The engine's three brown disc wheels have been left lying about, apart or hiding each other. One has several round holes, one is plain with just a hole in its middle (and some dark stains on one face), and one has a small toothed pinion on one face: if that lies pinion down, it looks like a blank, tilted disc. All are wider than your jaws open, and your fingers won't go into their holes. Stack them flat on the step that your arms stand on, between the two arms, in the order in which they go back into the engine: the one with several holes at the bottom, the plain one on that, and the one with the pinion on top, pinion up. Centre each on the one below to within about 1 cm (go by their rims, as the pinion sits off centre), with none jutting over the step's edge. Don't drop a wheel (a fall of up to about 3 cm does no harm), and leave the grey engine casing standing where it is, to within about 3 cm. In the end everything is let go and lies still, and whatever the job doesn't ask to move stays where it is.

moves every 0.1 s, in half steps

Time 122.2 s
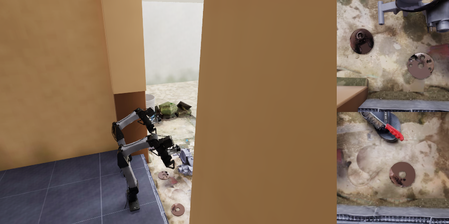C525 R508732530545588516535499406092 L470730637544588519535503406092

R497520523503510508500 L504520499492488503500
R494540545504520514500 L508542499487476506500
R494546547504524516500 L510546499485474506500
R498552547504534518500 L516550498483468506500
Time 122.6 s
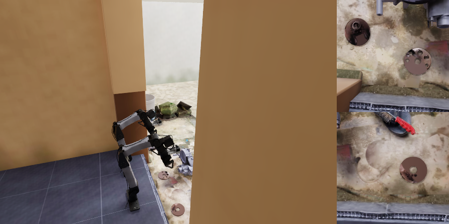C525 R506736537539591517532504405092 L470736636540590516542498409092

R504554544504542518500 L520550501483464506500
R505548538504538514500 L518544502487468506500
R504552542504540516500 L518550502485464506500
R502554544504544516500 L518552502483460506500
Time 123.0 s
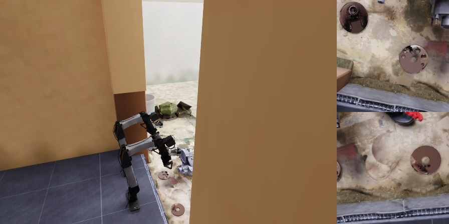C525 R505744545532594514518508402092 L472743636533593514555493417092

R501548540504538514500 L516546502484466504500
R500554542504540516500 L516550502485464506500
R500556544504542516500 L516554500483462506500
R499548540502536514500 L516546498485466506500
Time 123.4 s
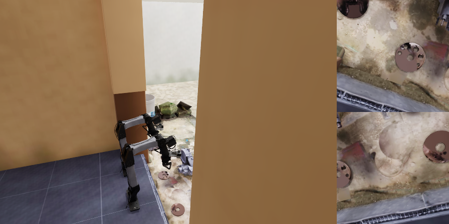C525 R504752554525596513502512401092 L474751636527596511568488428092

R498554547502538516500 L516552498483464508500
R498556549502542518500 L518554496483462508500
R497552541502536516500 L513548494485468508500
R496556545502538518500 L513554494483466508500
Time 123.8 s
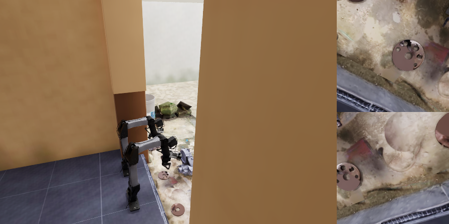C525 R504759562519598511486514402092 L476759636521597507580487441092

R493558549503540520500 L515556494481462509500
R490552546502534518500 L513550492483468506500
R489556552505534520500 L513556490479466509500
R488556558507538521500 L515558488477464507500
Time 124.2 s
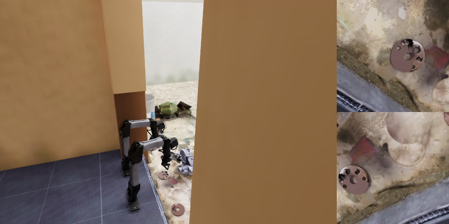C525 R504767569513599510471513405092 L478766636516599503588487455092

R487550550507532519500 L515550488479468507500
R483556557507534521500 L512556486477464509500
R484554561507536523500 L512558486477462509500
R485548552507532521500 L508552487479466507500
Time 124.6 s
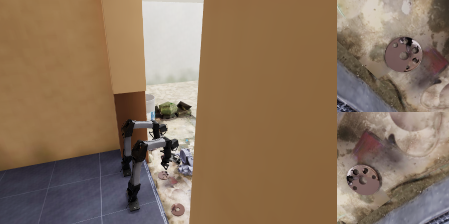C525 R502775577505599511456512411092 L480774635513599497595487471092

R486552558507534523500 L508556487477464509500
R488548564509536521500 L510558487475462509500
R488540558507532519500 L510552487477466509500
R486542564507534521500 L506558487475464511500
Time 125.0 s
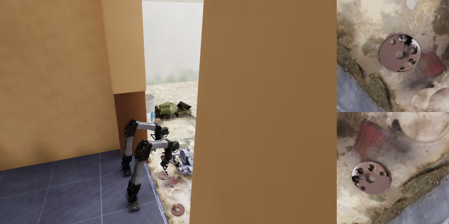C525 R501784585498599513443510418092 L483782634511599490598488486092

R487542568509536521500 L506558487475460511500
R490536560509532519500 L505550489477464509500
R488542560507532521500 L503554490475464511500
R488540560507532521500 L503552490477464511500
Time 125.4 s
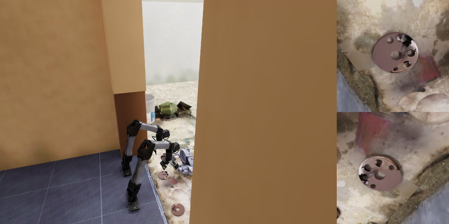C525 R500791594492598517431507428092 L485789634510598484599490503092

R490538560507530519500 L502552488477466511500
R488526544504522516500 L496538488481474511500
R487520538504520516500 L496532488481476509500
R488516534504520514500 L495528491483478508500
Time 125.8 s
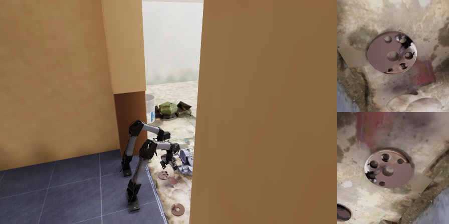C525 R500796600489597521424505436092 L487794634510597479599493514092

R488520534504518514500 L492530489483478510500
R486522528502516514500 L490530487483482510500
R487520526502512514500 L490528487485484510500
R487516524502512512500 L488526487485484510500
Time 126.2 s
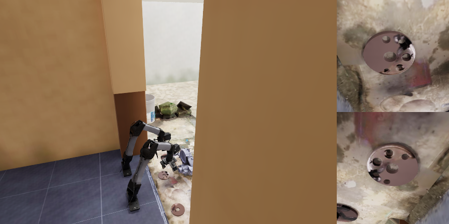C525 R500799603487596523420504441092 L488797634511597476598494521092

R489514524502510512500 L488524487485486510500
R487514522500510512500 L486524488485486510500
R487514520500510512500 L486524488485486510500
R486510516499508510500 L484520488487488510500
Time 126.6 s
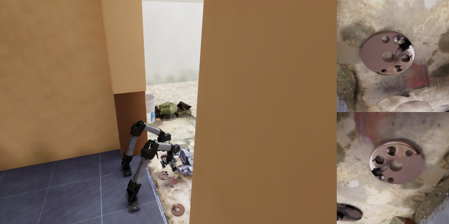C525 R500800606486596525417503444092 L488799634511596475597495525092

R485508510499506510500 L484516488489490510500
R487506508497504508500 L484512488489492510500
R487506506497502508500 L482512488489494510500
R487506506497502508500 L482512488489494510500
